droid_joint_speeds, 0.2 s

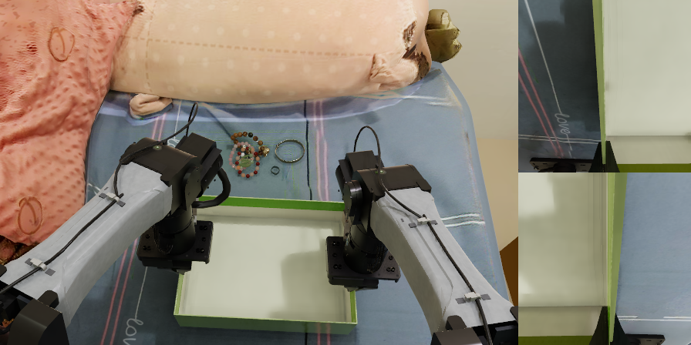R joints 13 105 80 -74 -3 10, 288 -158 82, -16 2 -99, 3 -100 -2, 2. L joints -21 108 87 -78 2 -22, 291 113 98, -15 2 -99, 3 -100 -2, 2. Camera 55 -28 794, 52 4 -86, 7 -100 0

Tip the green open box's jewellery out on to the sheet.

[0.00, 0.07, -0.06, 0.09, -0.01, 0.00, 1.00, 0.00, 0.08, -0.04, 0.05, -0.01, -0.01, 1.00]
